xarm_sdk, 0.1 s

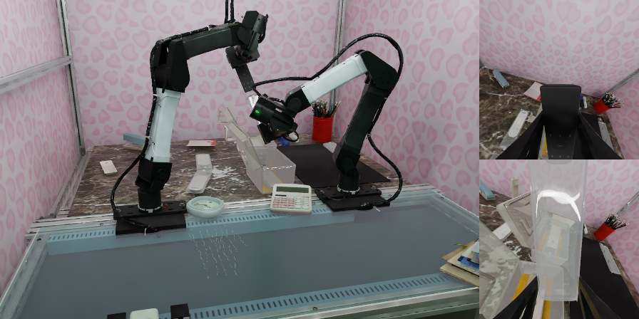R 216 -112 166, 91 -7 -40, 7 -94 33, 54. L 361 -29 397, 95 -3 -31, 7 -95 30, 45. Camera -1050 275 520, 92 -20 -32, -21 -98 0
right.set_servo_cartesian([216.4, -112.5, 166.3, 140.7, -58.6, 39.3])
right.set_gripper_position(504)
left.set_servo_cartesian([360.8, -29.3, 397.3, 136.5, -64.4, 44.9])
left.set_gripper_position(418)

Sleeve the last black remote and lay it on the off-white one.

right.set_servo_cartesian([216.5, -112.2, 166.2, 140.9, -58.6, 39.2])
right.set_gripper_position(123)
left.set_servo_cartesian([356.3, -30.2, 384.8, 133.7, -63.1, 47.9])
left.set_gripper_position(0)
